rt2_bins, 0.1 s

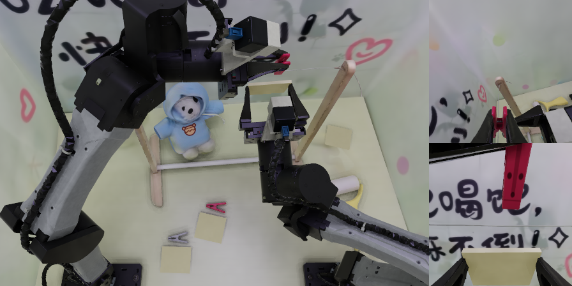R 302 -78 406, 96 6 26, 4 -100 5, 75. L 285 -75 512, 12 -98 -15, -92 -6 -39, 15. Camera -11 21 872, 41 0 -91, 0 -100 0

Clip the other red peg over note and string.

0 131 128 130 128 126 128 64 129 128 126 128 128 128 228
